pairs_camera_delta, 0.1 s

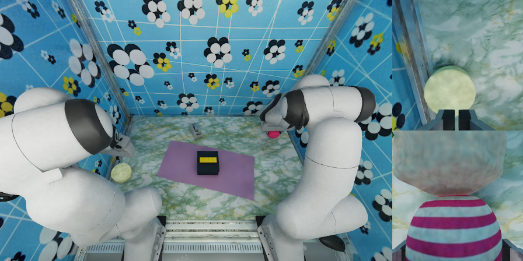R 510 14 1056, 0 64 77, 100 -1 1, 67. L -407 144 844, 0 77 64, 99 11 -13, 3. Camera 881, -1 -63 -77

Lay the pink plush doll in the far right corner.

R: position x=+4 y=+0 z=+10 rotation rx=+0.1 ry=+1.0 rz=+0.3 grip=-4 | L: position x=-7 y=+2 z=+1 rotation rx=-1.0 ry=-0.8 rz=+1.3 grip=+2
